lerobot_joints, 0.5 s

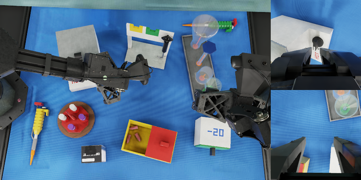R joints 27 -15 27 -31 87 125, -18 -196 225, 51 12 -85, -3 -99 -16, 37. L joints 1 23 10 19 83 -26, 77 125 75, 32 41 -85, -85 -26 -45, 16. Camera -180 4 819, 27 0 -96, 3 -100 1
{"right_j1.pos": 26.8, "right_j2.pos": -14.7, "right_j3.pos": 26.6, "right_j4.pos": -30.6, "right_j5.pos": 86.6, "right_j6.pos": 124.8, "right_grip.pos": 55, "left_j1.pos": 1.5, "left_j2.pos": 22.7, "left_j3.pos": 9.7, "left_j4.pos": 19.1, "left_j5.pos": 82.9, "left_j6.pos": -26.4, "left_grip.pos": 23}

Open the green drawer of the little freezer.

{"right_j1.pos": 35.9, "right_j2.pos": -6.6, "right_j3.pos": 26.4, "right_j4.pos": -25.2, "right_j5.pos": 87.4, "right_j6.pos": 134.5, "right_grip.pos": 55, "left_j1.pos": 1.4, "left_j2.pos": 22.3, "left_j3.pos": 9.7, "left_j4.pos": 19.4, "left_j5.pos": 82.9, "left_j6.pos": -26.4, "left_grip.pos": 23}
